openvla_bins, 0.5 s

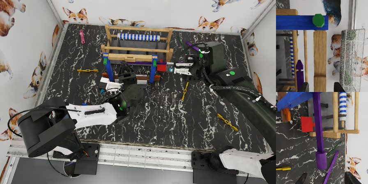R 193 -116 692, -25 -34 90, 5 -94 -34, 45. L -56 -106 685, -22 -88 41, -1 -42 -91, 34. Camera 801, 1 -40 -92

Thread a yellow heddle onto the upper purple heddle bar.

128 128 128 127 128 128 130 136 125 100 121 125 138 98
